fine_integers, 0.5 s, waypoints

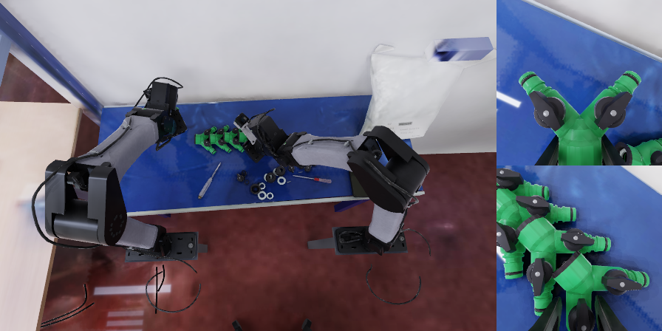R 327 40 22, 46 43 -78, 71 -71 3, 34. L 360 292 78, 41 17 -89, 42 -91 2, 33. Camera -19 53 802, 32 -1 -95, -3 -100 0
32709,3955,2158,-25482,-10698,-9112,3444,36019,29216,7765,-29077,-6535,-6912,3340

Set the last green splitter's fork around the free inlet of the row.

31587,1936,10074,-24449,-10210,-10674,3486,29381,29477,13440,-30540,-894,-6633,0
